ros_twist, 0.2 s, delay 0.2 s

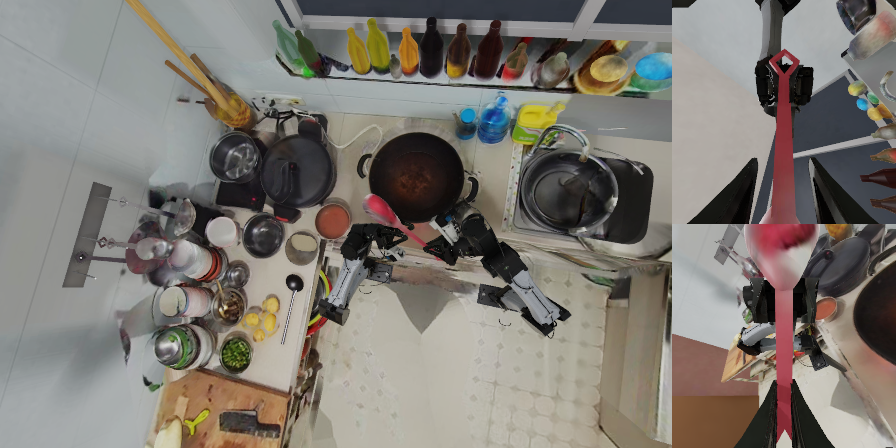R 99 34 433, -16 90 -40, 73 -16 -66, 13. L 134 102 454, 12 -92 36, 73 -17 -66, 53. Camera -16 -7 1622, 11 28 -95, 21 -95 -25

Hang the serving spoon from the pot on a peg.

right_twist: {linear: {x: 0.009, y: -0.002, z: -0.003}, angular: {x: 0.00, y: 0.00, z: -0.03}}
right_gripper: {position: 0.000}
left_twist: {linear: {x: 0.000, y: 0.000, z: 0.000}, angular: {x: 0.00, y: 0.01, z: 0.00}}
left_gripper: {position: 0.000}
